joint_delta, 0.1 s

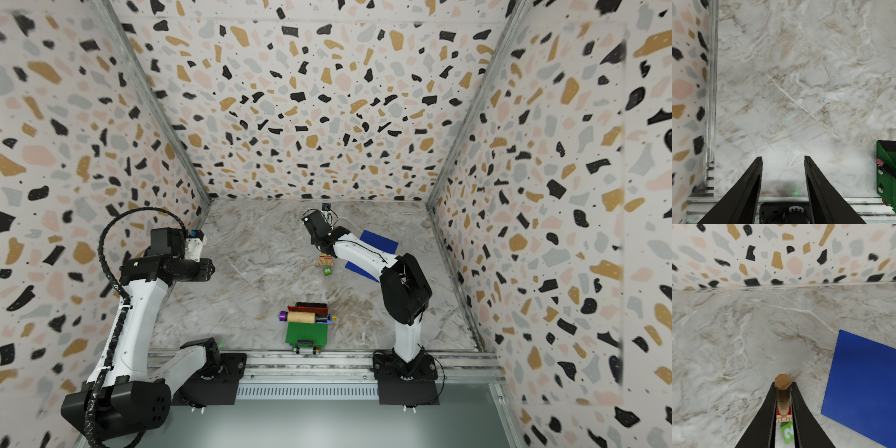R joints 41 108 86 -28 30 32, 426 -41 160, 75 -2 -66, -2 -100 0, 14. L joints 11 58 60 -64 6 9, 233 334 198, 48 -1 -87, 1 -100 1, 43. Camera -133 -52 872, 64 -3 -76, 0 -100 4

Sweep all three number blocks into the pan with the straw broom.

R500499503503501501486 L500500500500500500501
